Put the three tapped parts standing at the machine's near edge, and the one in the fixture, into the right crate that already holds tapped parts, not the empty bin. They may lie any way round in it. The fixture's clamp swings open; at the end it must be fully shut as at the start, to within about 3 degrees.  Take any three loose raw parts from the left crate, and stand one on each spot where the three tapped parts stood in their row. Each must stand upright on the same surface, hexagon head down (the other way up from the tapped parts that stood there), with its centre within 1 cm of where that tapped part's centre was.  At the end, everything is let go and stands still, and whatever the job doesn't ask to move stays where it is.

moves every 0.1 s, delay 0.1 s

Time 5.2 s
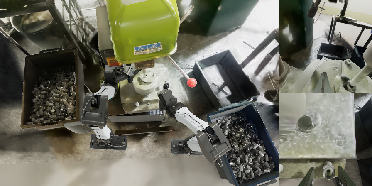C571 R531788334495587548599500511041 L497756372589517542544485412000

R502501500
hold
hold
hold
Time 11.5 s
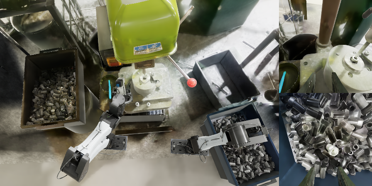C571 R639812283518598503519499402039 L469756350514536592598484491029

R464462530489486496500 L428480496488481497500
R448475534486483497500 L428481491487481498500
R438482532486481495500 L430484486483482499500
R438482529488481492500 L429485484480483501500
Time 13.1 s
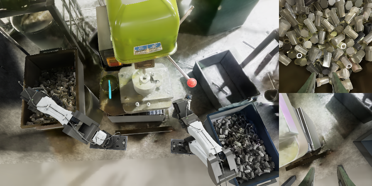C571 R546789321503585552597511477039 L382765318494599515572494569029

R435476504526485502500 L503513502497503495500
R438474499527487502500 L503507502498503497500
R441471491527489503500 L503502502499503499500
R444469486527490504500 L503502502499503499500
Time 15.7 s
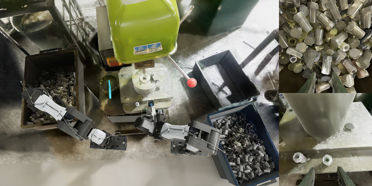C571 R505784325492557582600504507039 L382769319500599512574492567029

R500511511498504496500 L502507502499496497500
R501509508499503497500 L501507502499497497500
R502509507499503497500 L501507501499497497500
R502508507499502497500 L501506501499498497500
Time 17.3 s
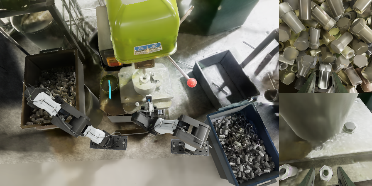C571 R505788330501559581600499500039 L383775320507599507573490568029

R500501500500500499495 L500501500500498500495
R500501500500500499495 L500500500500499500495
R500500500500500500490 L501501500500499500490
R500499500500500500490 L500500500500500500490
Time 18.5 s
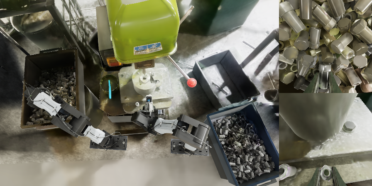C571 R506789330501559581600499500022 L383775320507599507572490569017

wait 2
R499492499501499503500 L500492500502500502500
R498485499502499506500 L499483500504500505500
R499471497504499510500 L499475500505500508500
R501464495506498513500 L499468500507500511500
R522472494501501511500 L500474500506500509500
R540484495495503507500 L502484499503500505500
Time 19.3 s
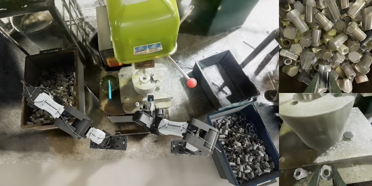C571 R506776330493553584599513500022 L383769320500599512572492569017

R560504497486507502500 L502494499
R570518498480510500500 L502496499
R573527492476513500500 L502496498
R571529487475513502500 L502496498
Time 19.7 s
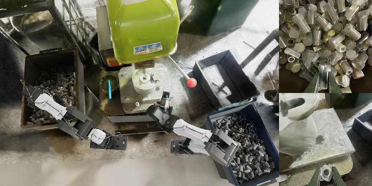C571 R531776330508566575598510481022 L383768320499599513572492569017

R568526482476515504500 L502496498
R568525478477516505500 L501496499
R566525473477518505500 L500497499
R565524470478518505500
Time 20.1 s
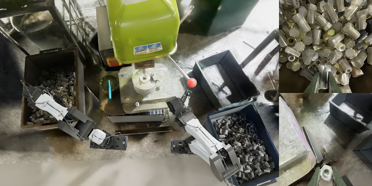C571 R558781325524582552588505452022 L383767320498599513572492568017

R563524467478519505500
R561523467479518505500
R558523465479518506500
R557522464480517507500
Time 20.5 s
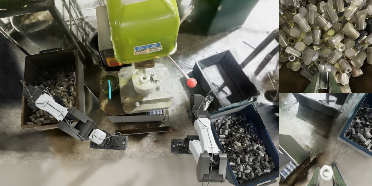C571 R583788314533592522567493426022 L383767320498599513572492568017

R555519464484517509500
R556517466487517511500
R557517465492517512500
R558517465496517512500
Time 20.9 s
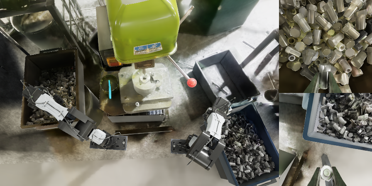C571 R601794300528596497545484412022 L383767320498599513572492568017

R557516463502516509500
R558515463506516507500
R558513462509515503500
R559512462511514500500
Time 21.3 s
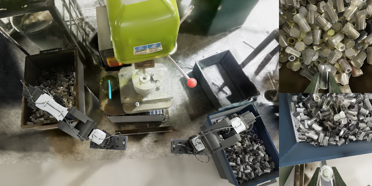C571 R624800283518598489516486402022 L383767320498599513572492568017

R558512462512512496500
R558514463513510494500
R538527479510504496500
R519539495508499498500
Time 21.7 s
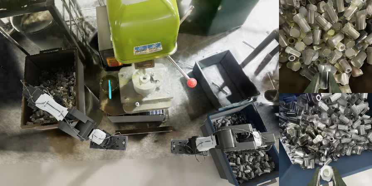C571 R644804267525597493496494400022 L383767320498599513572492568017

R501549507506496502500
R492554509505496504500
R485549508504497506500
R482542507504497506500
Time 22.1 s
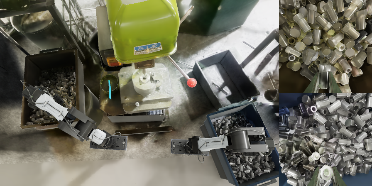C571 R648818267527596495497496400022 L383767320498599513572492568017

R485526507504497504500
R486516507504497504500
R487510506504497504500
R488509506503497503500
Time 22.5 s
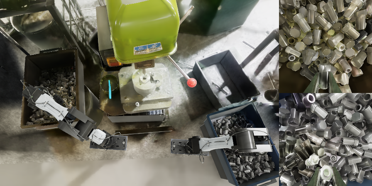C571 R648822267526596496498496400022 L383767320498599513572492568017

R488509506503497503500
R488509506503498504500
R489508505503498504500
R493505504502499502500
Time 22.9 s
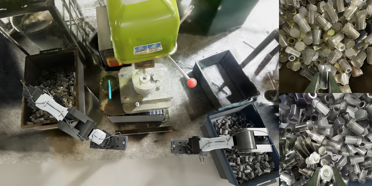C571 R646824268524597498499498400022 L383767320498599513572492568017

R495503503
R498502501
hold
hold
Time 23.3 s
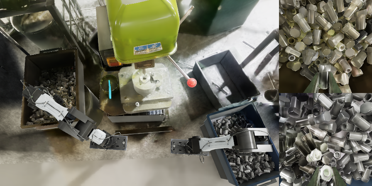C571 R644825269523597499499499400022 L383767320498599513572492568017

hold
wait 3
R501499500500500500519
R501499500500500500519
R501499500500500500511
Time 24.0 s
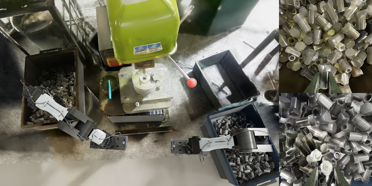C571 R644825269523597499499499400034 L383767320498599513572492569017

hold
hold
hold
hold
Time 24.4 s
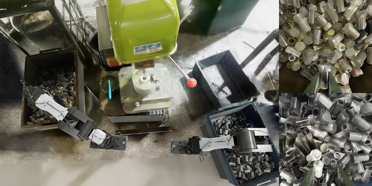C571 R644825269523597499499499400039 L383767320498599513572492569017

hold
R500488500
R500478500
R504455500
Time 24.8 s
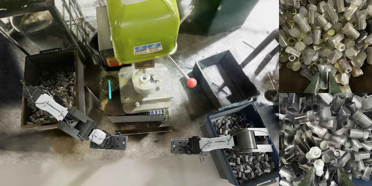C571 R641825269518598499500499400039 L383767320498599513572492569017

R510436500500500494500
R499439512497495495500
R486450524493490498500
R463469537489484502500
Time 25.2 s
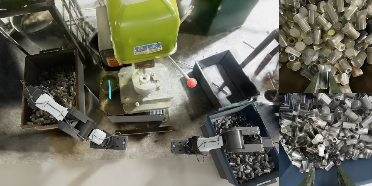C571 R638807272517599499505498400039 L383767320498599513572492569017

R449481542486481503500
R438487539486479501500
R434489535487478499500
R434487532492478495500
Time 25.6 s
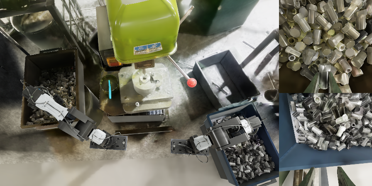C571 R618802289513599491535487407039 L383767320498599513572492569017

R435487532496477493500
R434487530503478494500
R433489529508478495500
R431490528513480499500
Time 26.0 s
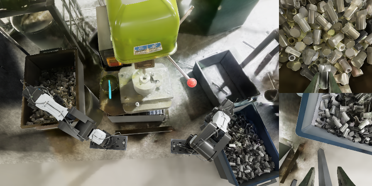C571 R597798300519598496561485423039 L383767320498599513572492569017

R428492527516480503500
R424492525518481508500
R421493522518481511500
R420493518517480511500
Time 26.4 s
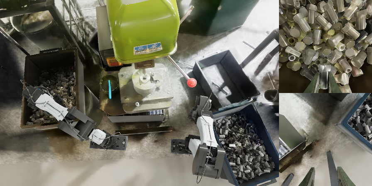C571 R569793312513597522586500449039 L383767320498599513572492569017

R421492517516480510500
R423490515517480507500
R425489514518480504500
R429486512521482500500
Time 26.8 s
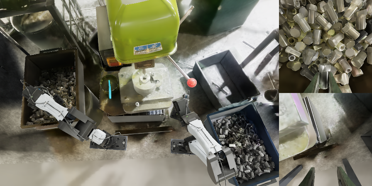C571 R540789319491590543597518483039 L383767320498599513572492569017

R433484510523484498500
R434477508527487498500
R433470506529489499500
R432464501531491501500
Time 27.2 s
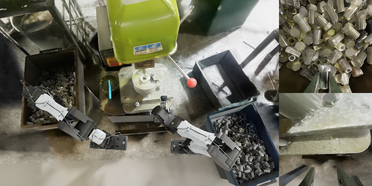C571 R513786319477577559597519514039 L383767320498599513572492569017

R433461496532493502500
R447474502527500499500
R460487510522505496500
R481499519515509493500
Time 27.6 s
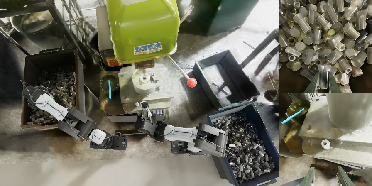C571 R492780317469561573595514529039 L383767320498599513572492569017

R493504521510509493500
R499498516507507496500
R499493511505505499500
R500489509505504501500
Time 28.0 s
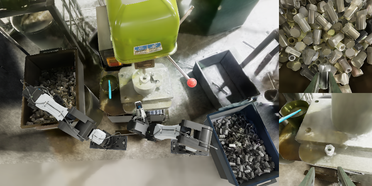C571 R489784319476559577596505526039 L383767320498599513572492569017

R500490508504504501500
R501491508504504501500
R500492507504504501500
R501494506503503501500
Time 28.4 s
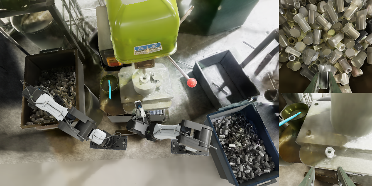C571 R489782320477557579597506524039 L383767320498599513572492569017

R501496504
R500498502
R499498501
hold
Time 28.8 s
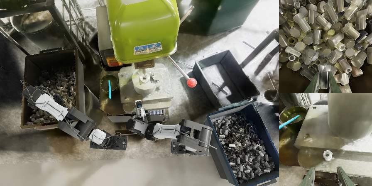C571 R490782321479556580597505523039 L383767320498599513572492569017

hold
hold
R499506506499502498500
R498511512499503497500
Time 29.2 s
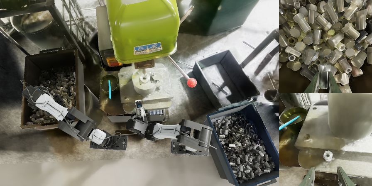C571 R489781322479556580597505522039 L383767320498599513572492569017

R499514513498504496500
R500513511498503496500
R499510509499502497500
R500509507499502497500
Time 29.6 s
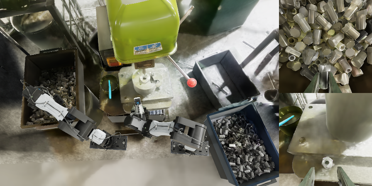C571 R489785326484557581598502518039 L383767320498599513572492569017

R500508505499501497500
R500506505
R500506505499501498500
R500507506499501498500
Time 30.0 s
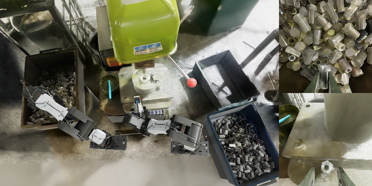C571 R489787329487558581599501515039 L383767320498599513572492569017

R500507506499501497500
R501506503
R500504501
R501503499
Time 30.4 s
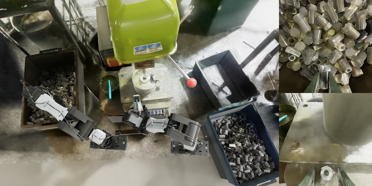C571 R488788330489558581599500514039 L383767320498599513572492569017

R501503499
R502504499
R502504499
R502503499
R501502499
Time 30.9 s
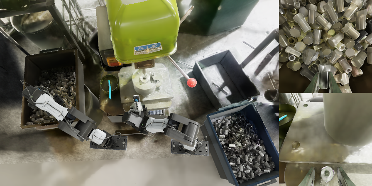C571 R488788330489558581599500514039 L383767320498599513572492569017

R501502499
hold
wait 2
R500501499499500500495
R500501499499500500495
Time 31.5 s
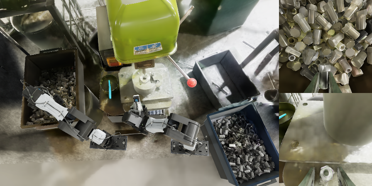C571 R488788330489558580599498514039 L383767320498599513572492569017

R499500500500500501490
R499499500500500501490
R499500500500500501490
R499500500500500501490
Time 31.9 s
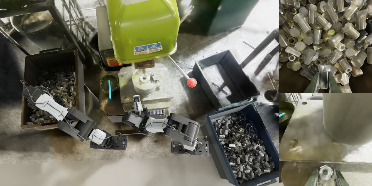C571 R489789330490559580599498514024 L383767320498599513572492569017

R499500500500500501490
R499500500500500501490
R499500500500500501495
R500500500500500501495
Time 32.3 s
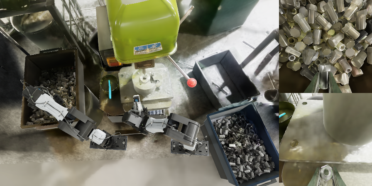C571 R489789330490559580599498514021 L383767320498599513572492569017

R500500500500500501495
R501500500500500500505
hold
hold
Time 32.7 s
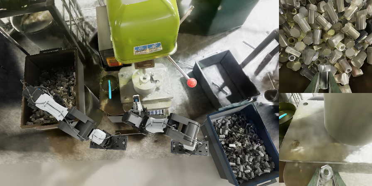C571 R488789330489559580599499514021 L383767320498599513572492569017

R501493499501500502500 L500490501502500503500
R501486498501500504500 L499480501504500506500
R502472497503500508500 L515462504505511515500
R502458495504499512500 L530449507505521523500
R523462496499501512500 L551454508500534526500
R543473497492503509500 L563469506495541525500
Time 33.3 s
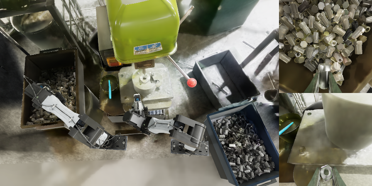C571 R489778330483555582599508515021 L391751322479595522583505555017

R565493498484507506500 L565489501490545524500
R572506498479509506500 L562498497489546524500
R574514492476512507500 L559505496489546524500
R572518486475513508500 L556509496490547524500
